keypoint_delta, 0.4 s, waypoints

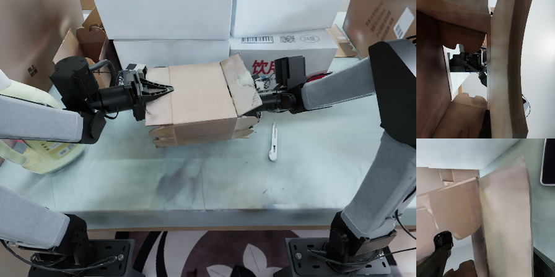R 51 440 462, -91 35 22, 34 94 -9, 92. L -93 335 403, 96 1 27, 0 -100 3, 2. Camera 558, 0 79 61, 100 0 0

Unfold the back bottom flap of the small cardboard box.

R537492541500499499501499508 L500499500501505497501496497
